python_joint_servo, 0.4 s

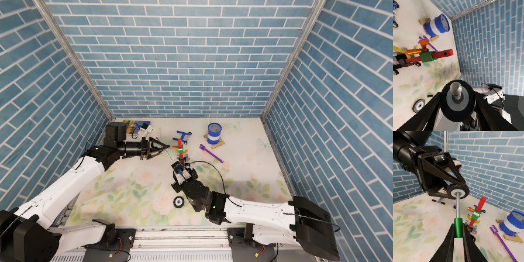R joints 70 73 37 27 36 -3, 226 22 237, 82 55 -14, 57 -81 15, 15. L joints -15 76 61 -22 56 -43, 291 79 267, 21 -92 -34, -18 -37 91, 56. Camera -53 -58 801, 64 -1 -77, -1 -100 1
right.servo_j([1.223, 1.281, 0.642, 0.466, 0.626, -0.054])
right.gripper.move(0.015)
left.servo_j([-0.268, 1.328, 1.061, -0.383, 0.981, -0.754])
left.gripper.move(0.056)

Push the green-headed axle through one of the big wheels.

right.gripper.move(0.011)
left.servo_j([-0.306, 1.300, 1.013, -0.336, 0.948, -0.792])
left.gripper.move(0.053)
